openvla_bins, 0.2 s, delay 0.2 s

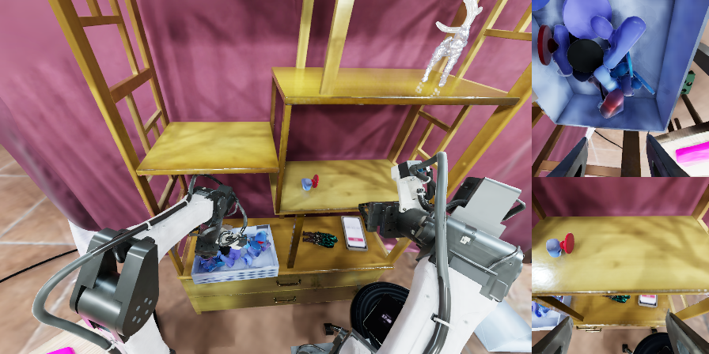R 263 68 476, -9 -19 98, 100 -3 8, 82. L -191 231 670, -27 70 67, 4 70 -71, 51. Camera 724, 3 -78 -63

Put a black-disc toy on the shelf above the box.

128 128 128 128 128 128 228 129 128 128 127 128 129 140
